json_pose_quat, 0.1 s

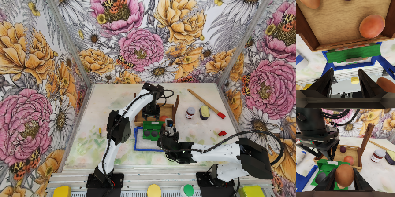R 250 -39 166, 95 7 -29, 8 -100 2, 41. L 313 44 137, -13 -4 -99, -20 -98 7, 58. Camera -126 71 889, 63 -1 -78, -1 -100 0
{"right": {"position": [0.250, -0.039, 0.166], "rotation": [0.017, -0.802, -0.037, -0.596], "gripper": 0.041}, "left": {"position": [0.313, 0.044, 0.137], "rotation": [0.027, 0.992, -0.104, -0.065], "gripper": 0.058}}

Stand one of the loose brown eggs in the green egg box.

{"right": {"position": [0.254, -0.009, 0.132], "rotation": [0.014, -0.796, 0.014, -0.605], "gripper": 0.037}, "left": {"position": [0.344, 0.051, 0.147], "rotation": [0.016, 0.961, -0.275, -0.007], "gripper": 0.057}}
